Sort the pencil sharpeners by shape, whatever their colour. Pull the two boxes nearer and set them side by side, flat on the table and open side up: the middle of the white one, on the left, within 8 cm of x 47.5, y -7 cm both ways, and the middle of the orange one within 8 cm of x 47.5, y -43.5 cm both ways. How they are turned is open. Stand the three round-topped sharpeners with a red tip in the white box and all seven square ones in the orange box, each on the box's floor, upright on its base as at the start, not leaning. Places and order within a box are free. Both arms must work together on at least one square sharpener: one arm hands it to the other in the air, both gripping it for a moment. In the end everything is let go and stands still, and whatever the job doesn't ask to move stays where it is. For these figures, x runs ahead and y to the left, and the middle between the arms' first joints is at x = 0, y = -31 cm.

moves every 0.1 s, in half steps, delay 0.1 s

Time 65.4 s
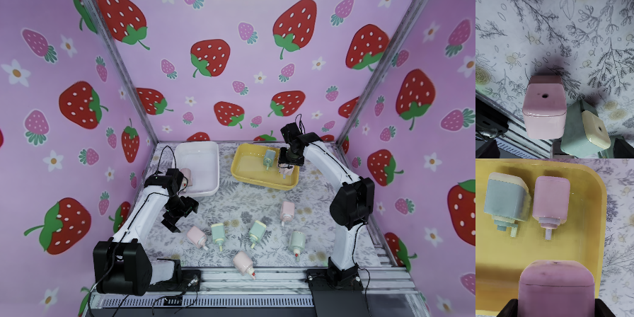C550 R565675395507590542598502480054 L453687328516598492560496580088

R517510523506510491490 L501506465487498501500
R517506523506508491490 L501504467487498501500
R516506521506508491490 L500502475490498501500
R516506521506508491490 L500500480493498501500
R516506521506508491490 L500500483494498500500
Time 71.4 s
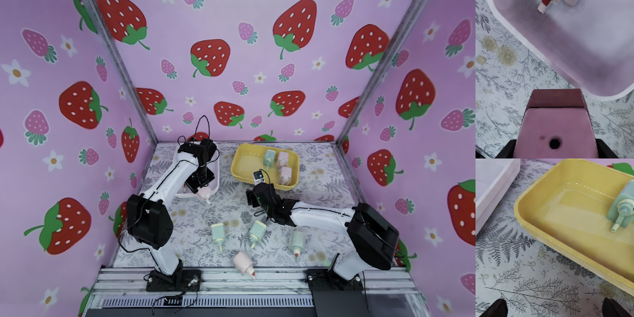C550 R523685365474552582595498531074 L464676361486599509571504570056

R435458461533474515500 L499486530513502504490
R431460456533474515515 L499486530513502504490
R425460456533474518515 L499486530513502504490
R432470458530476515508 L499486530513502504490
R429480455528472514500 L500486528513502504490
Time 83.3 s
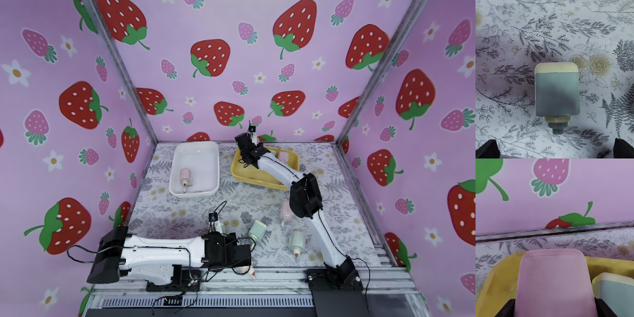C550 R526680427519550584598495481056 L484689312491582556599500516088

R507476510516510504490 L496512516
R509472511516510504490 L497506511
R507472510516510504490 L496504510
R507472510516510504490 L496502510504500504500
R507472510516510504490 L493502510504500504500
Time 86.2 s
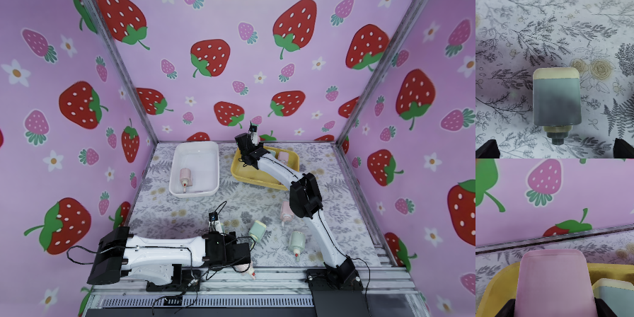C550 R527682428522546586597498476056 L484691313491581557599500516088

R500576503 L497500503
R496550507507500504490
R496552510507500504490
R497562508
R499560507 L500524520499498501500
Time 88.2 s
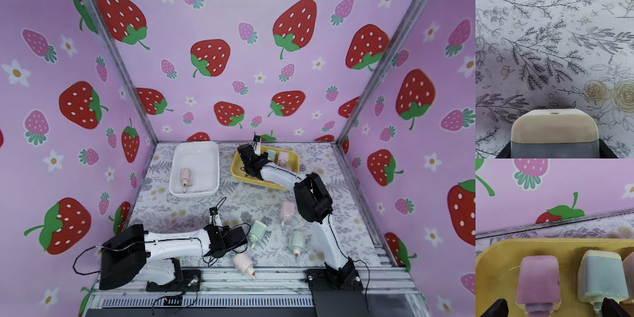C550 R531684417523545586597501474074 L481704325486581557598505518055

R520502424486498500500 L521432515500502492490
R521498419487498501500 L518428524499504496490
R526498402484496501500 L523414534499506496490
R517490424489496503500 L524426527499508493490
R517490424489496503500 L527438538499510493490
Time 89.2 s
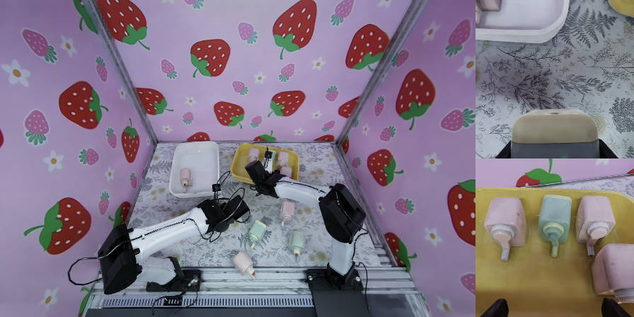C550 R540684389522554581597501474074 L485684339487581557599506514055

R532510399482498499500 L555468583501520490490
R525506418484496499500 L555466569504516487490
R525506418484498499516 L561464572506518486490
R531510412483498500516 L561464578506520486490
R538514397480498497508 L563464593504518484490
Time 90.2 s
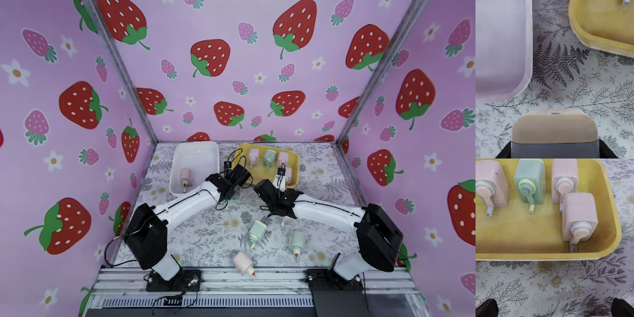C550 R548683362519562576597502474089 L493682364492584554600509501055

R535516414482498496500 L558462578508516483490
R542520409480500494500 L558462580508518483490
R548522395477498494500 L563460599508518483490
R542518415480500494500 L553464578508516486490
R542528432480500492500 L553464575508518486490
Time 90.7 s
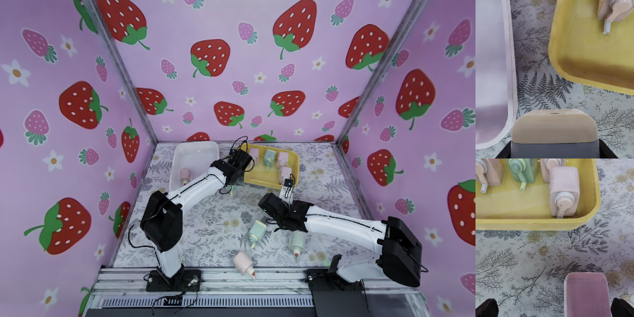C550 R552683348516566574597504475089 L498680378497584554600507494055

R545540443480500492500 L555462578508518486490
R548550440479498490500 L560458596508520486490
R538538450482498493500 L550464575508516486490
R525532469484498493500 L548466571507516487490
R520532486486498494500 L548466571504518487490
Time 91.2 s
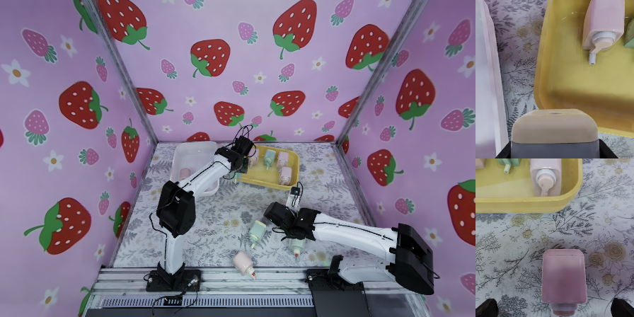C550 R558687341517568571596503474089 L503678392502584555599506488055

R520536491487496493500 L555462586506518486490
R517534491487496493500 L546466568507516487490
R514526489487494493500 L538476552504514490490
R510520487487494493500 L538480541504514490490
R511520483487494490500 L543480545504514487490
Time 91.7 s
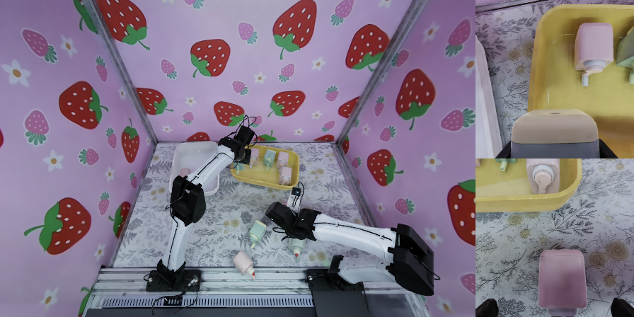C550 R558689342517569571596504473089 L508677404505584554598506482055

R513520482487494490500 L537482542504512487490
R513522482487494490500 L531480537504510487490
R513522482487494490500 L530478527506508489490
R513522482487494490500 L527482518507508487490
R514520480486494489500 L528488514507508487490
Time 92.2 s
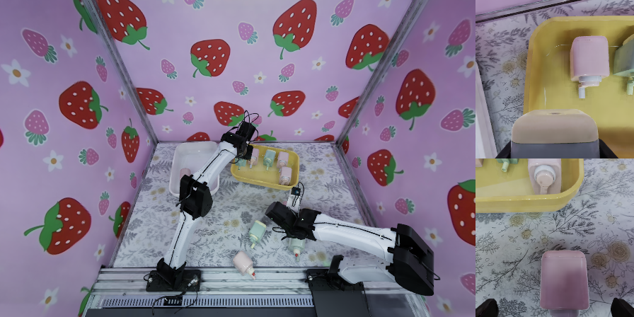C550 R558689342516569571596505473089 L510678410507585553597505478055

R514520480486496489500 L528494517507508487490
R514520480486496489500 L528494520508506486490
R514520480486496489500 L530490524510506484490
R514520480486496489500 L528488523510504484490
R514520480486496489500 L530482521511504486490
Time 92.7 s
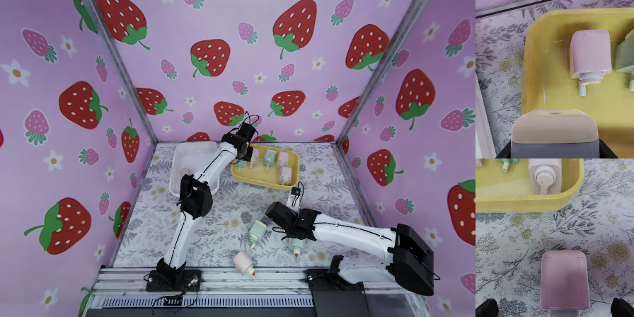C550 R558689342516569571596505474089 L510680410507585552597506477055

R514518483487496490500 L528482520511504486490
R513516484489496492500 L528484520511504486490
R511516486489496492500 L527482518511504486490
R511516486489496492500 L528476520511504486490
R511514486490496493500 L528470520513504484490
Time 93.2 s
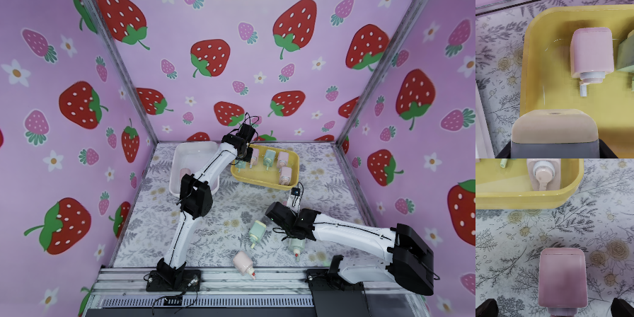C550 R558690342516570570596504474089 L510682410507586551597506477055

R511514486490496493500 L528468520513504484490
R511514486491496492500 L528468520513504484490
R511514486491496492500 L528468520513504484490
R514514486491498492500 L528468520513504484490
R514514486491498492500 L528468520513504484490
R514514486491498492500 L527470518511504486490
R514514486491496492500 L520474514508504489490
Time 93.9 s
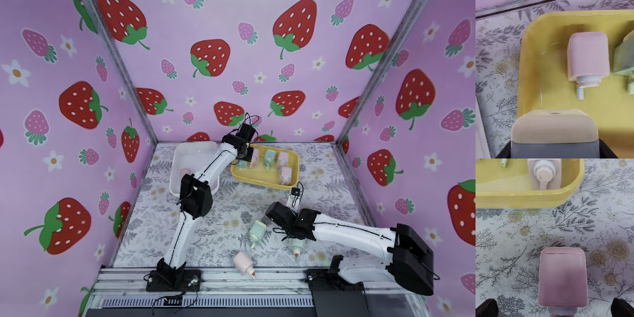C550 R558690342516570570597504474089 L512681411510584553597503476055

R514514486491496492500 L516478510507502493490
R513512487491498492500 L511480508506502494490
R508510489491498494500 L510482507506502494490
R507508490491498494500 L509484506504502496490
R507508490493498496500 L509486506
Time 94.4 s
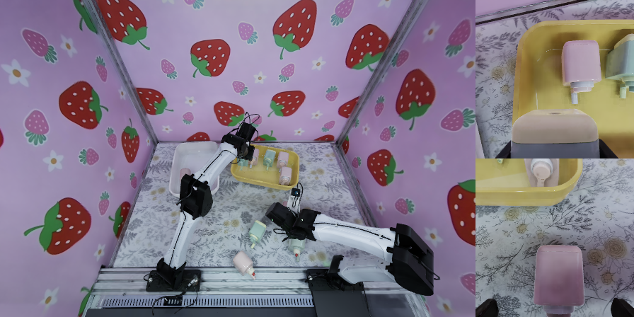C550 R559691341517571569597502474089 L513680411512583554597501475055

R506508491493498496500 L507488504
R506506491493498496500 L507488504
R506506491493498496500 L507490504
R506506491493498496500 L507490504
R506506491496498496500 L507490504
R504506493496498496500 L507490504
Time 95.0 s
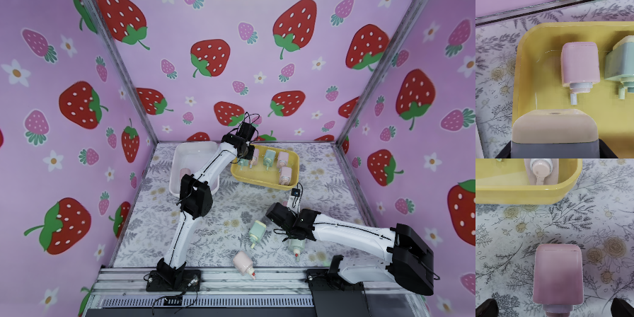C550 R559691341517571568597501475089 L513679412513583554597501475055

R506506494 L507490504
R506504494 L507490504
R506504494 L506490503
R506506494 L506492503
R506506494 L506494503
R504506493 L506494503
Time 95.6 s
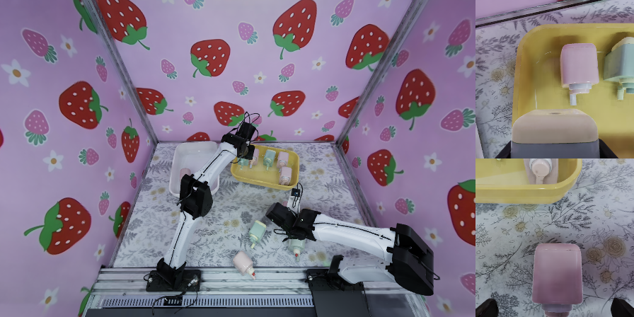C550 R559691341517571568597501475089 L513679412513583554597501475055

R504504493 L506524503
R506506494 L504552501
R506506494 L503582500
R506506494 L503576500
R504504493 L507528510513500493490
R506504494 L511510514516500490490
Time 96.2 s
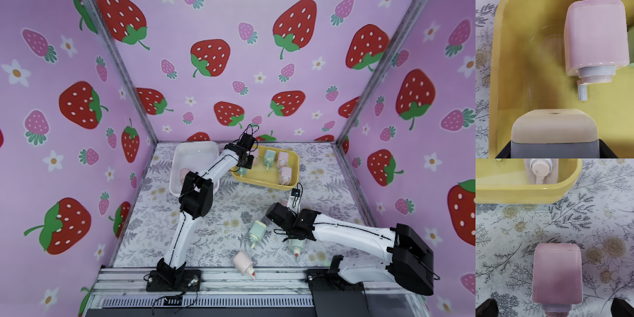C550 R559691341517571568597501475089 L512697410510586549597503475055

R506506494 L510510513516500490490
R509528511496500496500 L509506511514500491490
R513550527496502496500 L507500510513500493490
R516570544 L504494507508500494490
R512572551 L501498501506500497490
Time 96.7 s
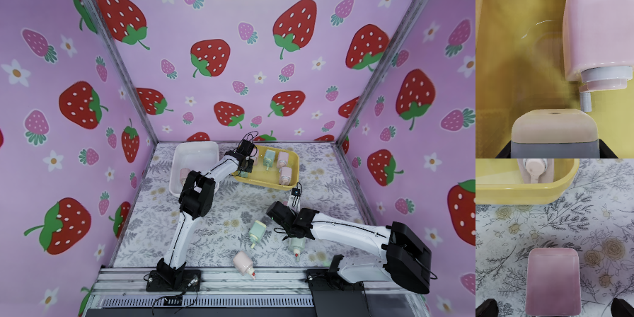C550 R562697344522572566596497472089 L513704412513583554597501475055

R502554549501496504500 L500498497503500497518
R492538545503494506500 L497498494501500499518
R486520531504492507460 L496470484500502500513
R486510517503492506460 L493440476
R490506507501494504474 L491430472
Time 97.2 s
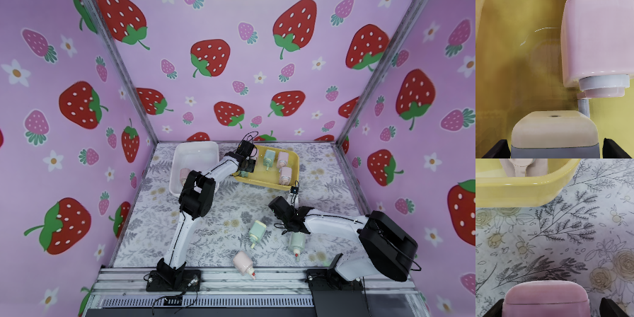C550 R563705351521572566596499472056 L514703413514582556597501475071

R496506501499496501489 L490420453500514500500
R497506500499496501489 L488420438500524500500
R499506499499498501490 L486436429497530500500
R497476500 L488464421497538500500
R496446501 L490490414497546503500
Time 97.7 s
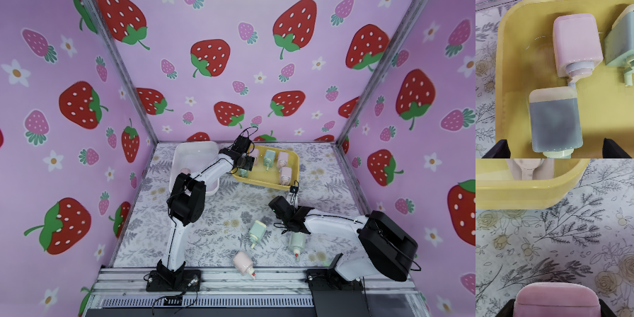C550 R563705351520572567596499473056 L512688404521580556593500464071

R496444501 L491508429496538501500
R489422517 L496504442500538500500
R486414528 L498496448503538497500
R483406534 L496494439503540497500
R478412548 L496490436501542496500
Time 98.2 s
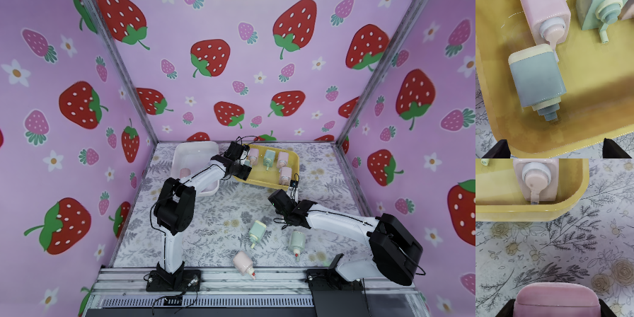C550 R561695354519573566596499473056 L509690393531582549584501446071

R475426554 L498488436503542494500
R472442560 L498494434503542494500
R468458564496496496490 L497498429501542496500
R464464571497494497490 L497498429501544496500
R459466575 L497496429501544496500
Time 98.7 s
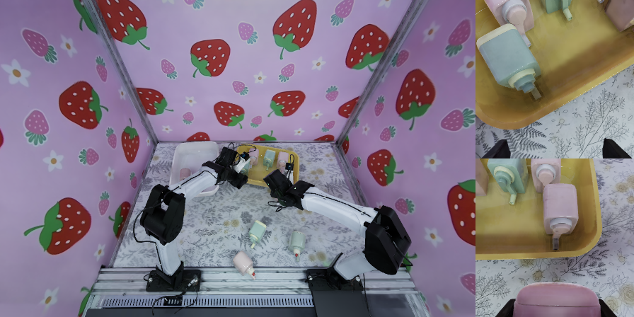C550 R555681367519573566596499473056 L508689381544580541568501426071

R458470579 L495496428500544494500
R456470581 L495498425499544496500
R456472581 L495500422499544496500
R471478555 L497504438497534497500
R471478555 L496508434494534497500
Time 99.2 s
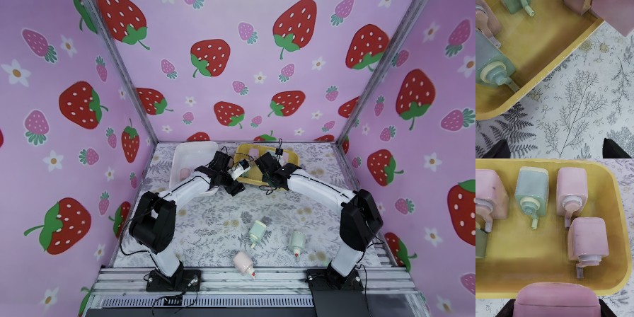C550 R547678381519573566596499473056 L507687372553578533551502414071

R469478560 L493508428492536497500
R459472578 L488510418492540497500
R471478558 L490508431492532497500
R472480554 L491508426492532497500
R472480557 L493508422492536497500
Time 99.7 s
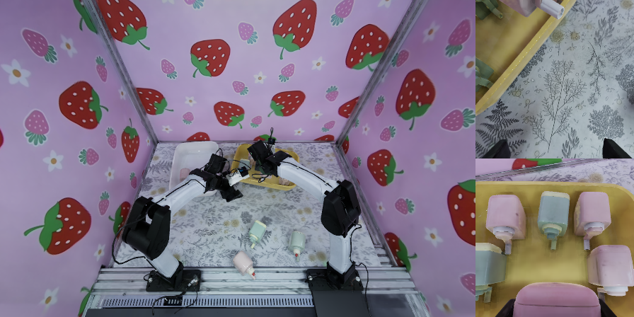C550 R541676394519573566597498474056 L506687364560577523533503406071

R462474575 L488510412490540499500
R462484578500496500490 L487508400489548497500
R464496574 L484508388489554497500
R476514550 L481510377487560496500
R487528527 L481508371487562496500
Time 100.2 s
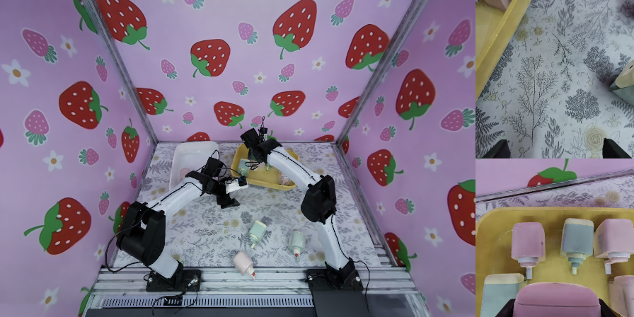C550 R533673409518572567597500474056 L504687353563577510510504401071

R500524503496496496490 L481508369486564494500
R499506501 L480506367486564494500
R499500504 L480506364483564494518
R496490507506500503490 L478504363483564494518
R494488509506500503490 L477500361482564496510
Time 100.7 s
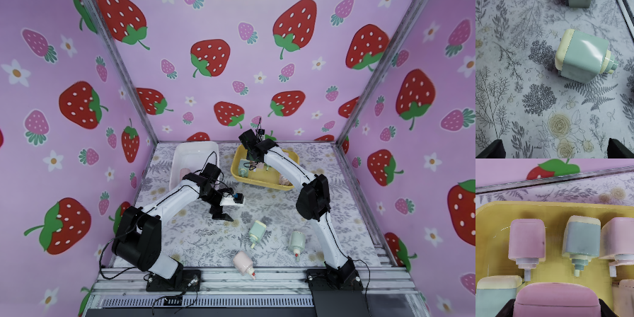C550 R533678409519574565597496476056 L500687336563577485472505404088

R494488509504500504490 L478498357482564496500
R494488509506500503490 L477496356480564494500
R494488509506500503490 L477496361479560496500
R494488509506500503490 L478496388477544497500
R494488509506500503490 L488502401479532499500
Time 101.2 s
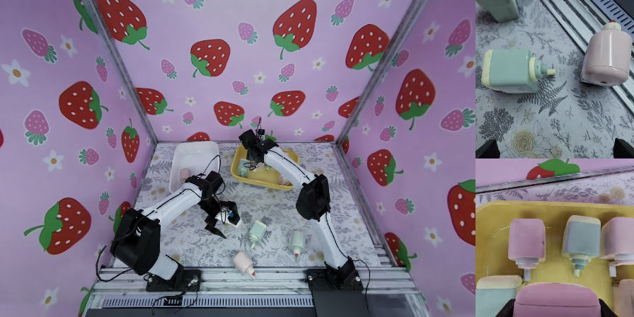C550 R533678409519574565597496476056 L498688319554576464439506421088

R494488509506500503490 L494508410479524499500
R494488509506500503490 L498512414479520499500
R496488507506500503490 L498510425479516499500
R497488508 L498506439482510499500
R497490506 L500504446482506499500
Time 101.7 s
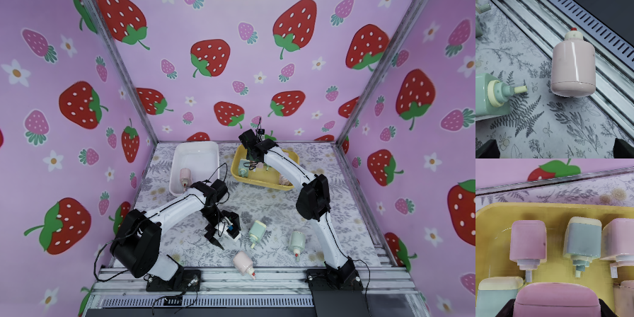C550 R532678410519573565597497475056 L498691311549576457431504428088

R499492504 L501504450483504500500
R500494503 L503506452483502500500
R500496503 L503506452482500501500
R500496503 L501506453482498501500
R500496503 L500504458479496501500
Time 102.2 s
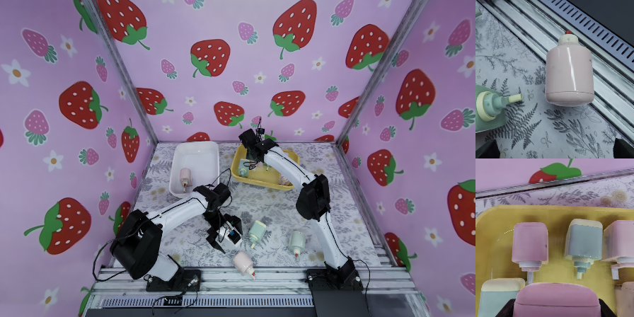C550 R532677410518573566597498475056 L500693308548576456428506431088

R501496501 L497500460479496501500
R499496501 L494496463480498503500
R501496501 L493496462480498503500
R501496501 L491496460479498504500
R501496501 L491496460479498504500
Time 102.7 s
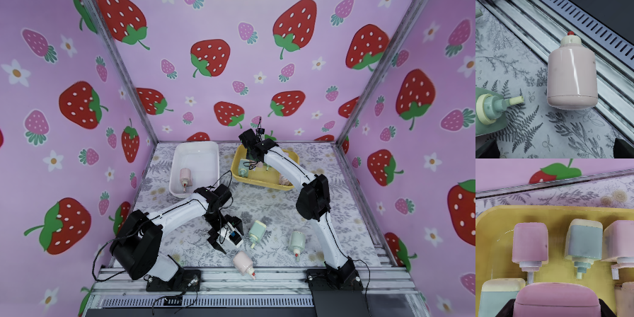C550 R532677410518573566597498475056 L501694308549575457428507431088

R500496500 L490496459479498504500
R500496500 L490496459479498504500
R501496501 L490496459479498504500
L490496459479498504500
L490496459479500504500
R500496500 L490496459479500504500
R500496500 L490494465480500503500
L490496468483498503500
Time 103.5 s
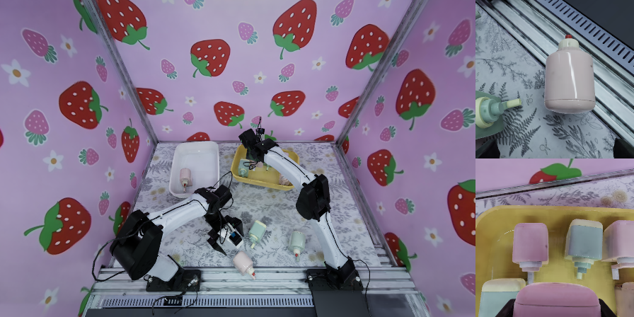C550 R532677410518573566597498475056 L501694307549574455428506430088

R501496501 L490496470483498503500
R501496501 L490496470484498504500
L490496473484498504500
R501496501 L490496473484498504500
R500496500 L490496473484500504500
L490496473484500504500
R501496501 L490496473484500504500
L491496475486500503500
L491496475486500503500
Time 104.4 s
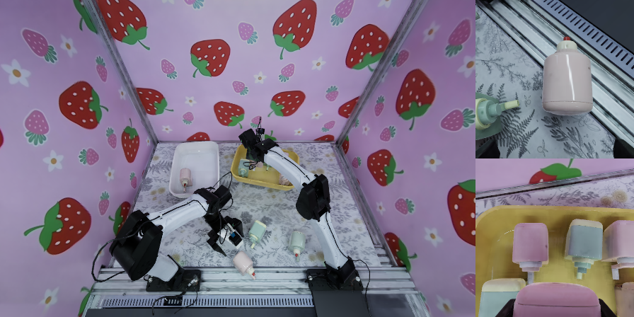C550 R532677410518573566597498475056 L501693306549574454429504430088

L493496476487500504500
L493498479489500503500
L493498479489500503500
L493498482489498503500
L493498482489500503500
L507516462489500503500
L521534442489502503500
